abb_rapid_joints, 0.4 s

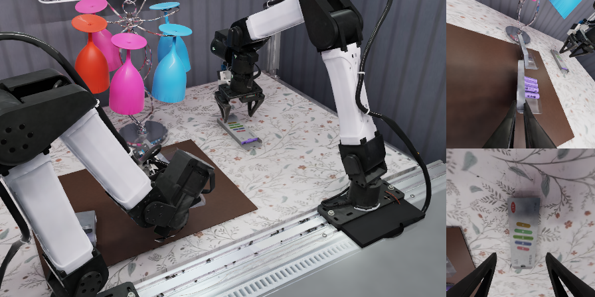R joints 11 115 86 -53 2 15, 403 -232 58, 15 -1 -99, -6 -100 0, 74. L joints -78 81 16 22 -49 -60, 181 66 61, 84 -32 -44, -13 -91 40, 10. Camera -498 322 621, 74 -42 -54, -49 -87 0
T_ROB_R: MoveAbsJ [11.3,114.6,86.1,-53.3,2.4,14.7], vmax, fine, tool0;
T_ROB_R: g_MoveTo 73.9;
T_ROB_L: MoveAbsJ [-77.9,81.2,15.9,22.5,-48.7,-60.5], vmax, fine, tool0;
T_ROB_L: g_MoveTo 9.5;

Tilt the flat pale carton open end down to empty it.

T_ROB_R: MoveAbsJ [10.8,116.3,87.5,-52.5,2.5,14.2], vmax, fine, tool0;
T_ROB_L: MoveAbsJ [-77.9,81.2,15.9,22.6,-48.7,-60.5], vmax, fine, tool0;
T_ROB_L: g_MoveTo 4.8;
